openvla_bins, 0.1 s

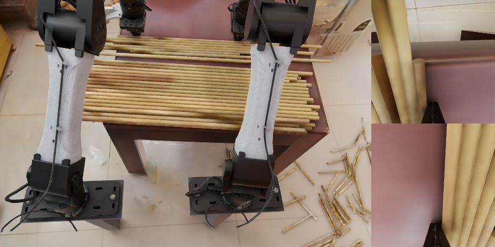R 162 -266 815, -4 34 94, -4 94 -34, 3. L -152 -280 808, -5 35 93, 4 -93 35, 3. Camera 608, 4 -46 -89

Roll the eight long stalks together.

127 128 128 128 128 128 9 128 128 128 128 128 128 11
